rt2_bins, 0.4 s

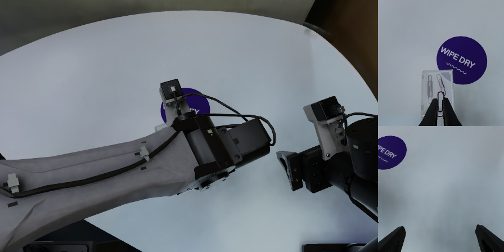R 207 -207 108, 59 23 -77, 35 -94 -1, 91. L 245 38 91, 57 24 -79, 33 -94 -5, 9. Camera 60 13 599, 37 0 -93, 0 -100 0

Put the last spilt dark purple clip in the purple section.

0 128 128 128 128 128 128 0 129 127 121 127 128 130 242
